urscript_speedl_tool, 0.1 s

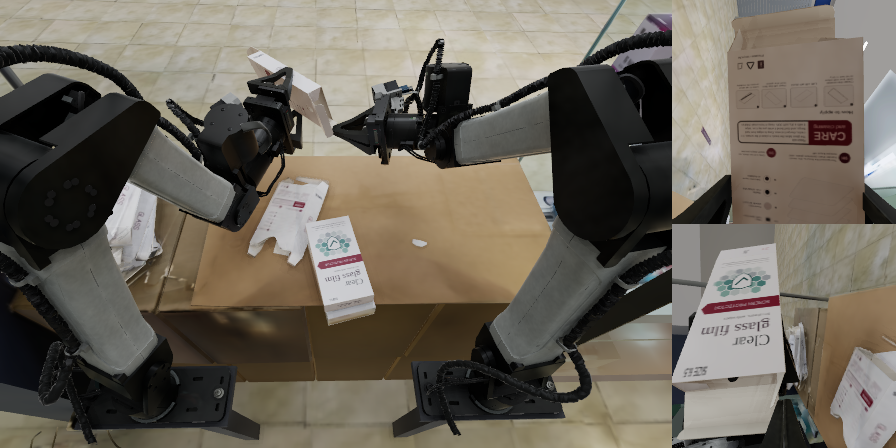R 13 383 473, -94 20 27, 23 97 7, 0. L -71 349 523, 35 -13 93, -11 -99 -10, 81. Camera 555, 1 82 58, 100 -2 0

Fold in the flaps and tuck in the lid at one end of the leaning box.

speedl(in_tool([0.001, -0.009, 0.001, 0.00, 0.00, 0.00]), a=5) # right
rq_move(255) # right
speedl(in_tool([0.000, 0.000, 0.000, 0.00, 0.00, 0.00]), a=5) # left
rq_move(43) # left
